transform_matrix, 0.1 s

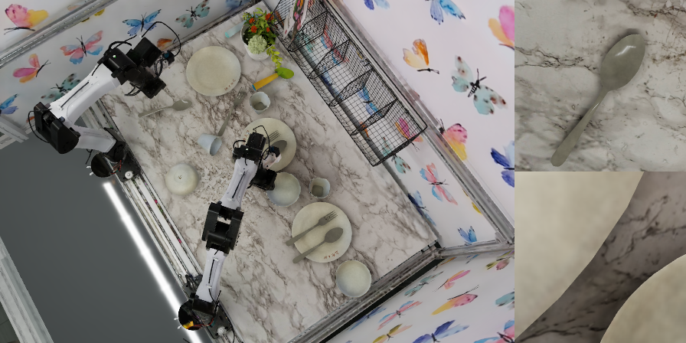R 390 -85 24, 23 -42 -88, 44 -76 48, 11. L 239 363 190, 23 5 -97, 22 -98 0, 0. Camera 197 -303 1445, 13 20 -97, 84 -54 0
right matrix: 0.867 0.442 0.233 0.390 0.499 -0.757 -0.421 -0.085 -0.010 0.481 -0.877 0.024; gripper: 0.011
left matrix: 0.948 0.217 0.235 0.239 0.210 -0.976 0.054 0.363 0.241 -0.002 -0.971 0.190; gripper: 0.000

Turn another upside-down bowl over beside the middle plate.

right matrix: 0.868 0.442 0.228 0.390 0.497 -0.765 -0.410 -0.082 -0.007 0.469 -0.883 0.021; gripper: 0.030
